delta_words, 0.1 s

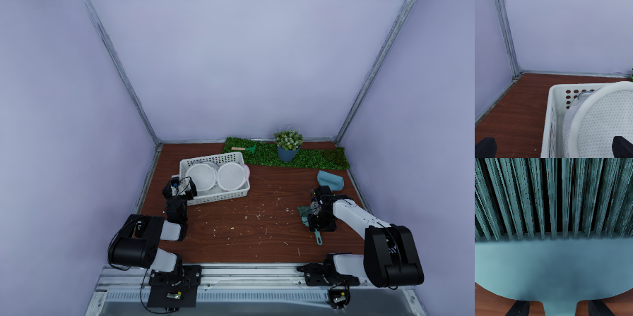R 330 867 313, 1 100 -2, 100 -1 -3, 50. L -286 740 491, -21 6 98, 98 5 21, 93. Camera 881, -2 76 65, 100 3 0

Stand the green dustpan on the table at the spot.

R up 6 away 2 tipaway 0 open 1 L right 0
